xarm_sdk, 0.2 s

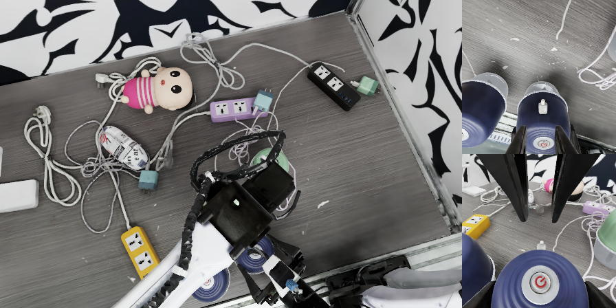R 129 -62 98, 85 47 -25, 49 -87 1, 81. L 183 -29 149, -2 -1 -100, 43 -90 0, 27. Camera 147 -4 772, 30 -9 -95, -26 -96 1
right.set_servo_cartesian([129.0, -61.7, 97.6, 176.7, -75.5, 32.3])
right.set_gripper_position(772)
left.set_servo_cartesian([183.4, -29.4, 148.9, -179.8, 1.2, 25.4])
left.set_gripper_position(260)

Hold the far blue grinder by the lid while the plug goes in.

right.set_servo_cartesian([128.9, -61.5, 97.6, 176.8, -75.5, 32.2])
right.set_gripper_position(390)
left.set_servo_cartesian([186.6, -27.9, 145.9, -179.3, -0.1, 25.5])
left.set_gripper_position(264)
